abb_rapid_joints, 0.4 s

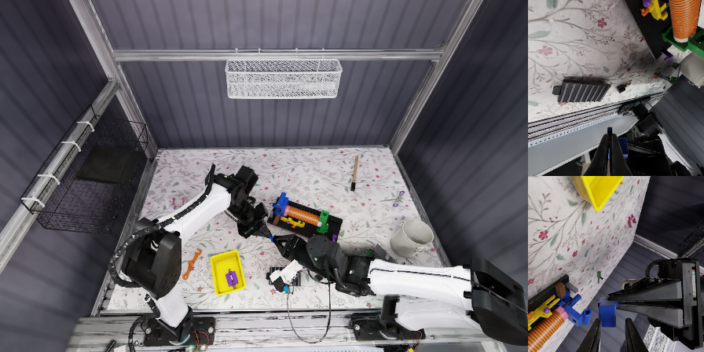R joints 63 69 30 15 15 -107, 204 10 161, 62 67 -41, -2 53 85, 25. L joints -30 98 78 -62 40 -52, 235 41 148, -24 -60 -76, 38 -78 50, 4. Camera -123 62 872, 63 -1 -78, -2 -100 0
T_ROB_R: MoveAbsJ [63.0,69.0,30.4,14.6,14.5,-107.2], vmax, fine, tool0;
T_ROB_R: g_MoveTo 25.2;
T_ROB_L: MoveAbsJ [-30.4,97.6,77.8,-61.9,40.3,-51.5], vmax, fine, tool0;
T_ROB_L: g_MoveTo 3.8;

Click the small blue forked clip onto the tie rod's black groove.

T_ROB_R: MoveAbsJ [62.6,70.1,29.9,15.4,14.1,-107.7], vmax, fine, tool0;
T_ROB_R: g_MoveTo 24.3;
T_ROB_L: MoveAbsJ [-31.2,97.5,78.0,-62.9,42.5,-51.6], vmax, fine, tool0;
T_ROB_L: g_MoveTo 0.0;
